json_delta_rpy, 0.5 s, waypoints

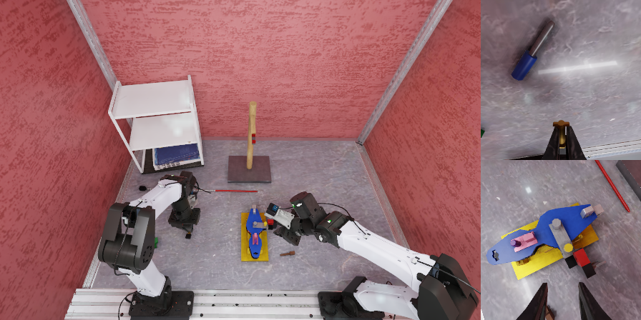R 217 -80 113, 28 51 -81, 90 -43 4, 33. L 235 244 56, -18 -8 -98, -8 -99 9, 7. Camera -116 57 901, 63 0 -77, 1 -100 1

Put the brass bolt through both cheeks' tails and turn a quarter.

{"right": {"position": {"x": 17.2, "y": 123.3, "z": 7.5}, "rotation": {"roll": -8.5, "pitch": -13.3, "yaw": -12.2}, "grip": 0.37}, "left": {"position": {"x": 40.3, "y": -26.2, "z": 9.8}, "rotation": {"roll": -13.1, "pitch": 13.1, "yaw": 17.4}, "grip": 0.00}}
